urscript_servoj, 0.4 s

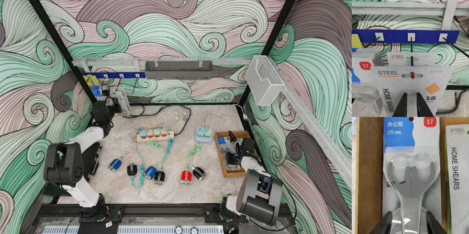R joints -23 79 36 -22 -13 -23, 278 -382 40, 45 5 -89, 5 -100 -3, 46. L joints -1 100 65 28 -1 0, 544 300 266, 99 0 -12, 1 -100 1, 12. Camera -108 -69 883, 64 1 -77, 0 -100 -1
servoj([-0.4086, 1.3784, 0.6204, -0.3926, -0.2198, -0.3998]) # right
rq_move(133) # right
servoj([-0.0227, 1.7457, 1.1424, 0.4936, -0.0202, -0.0064]) # left
rq_move(222) # left

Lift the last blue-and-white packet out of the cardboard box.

servoj([-0.4099, 1.3975, 0.6325, -0.3934, -0.2160, -0.3969]) # right
servoj([-0.0227, 1.7539, 1.1497, 0.4936, -0.0202, -0.0064]) # left
rq_move(237) # left
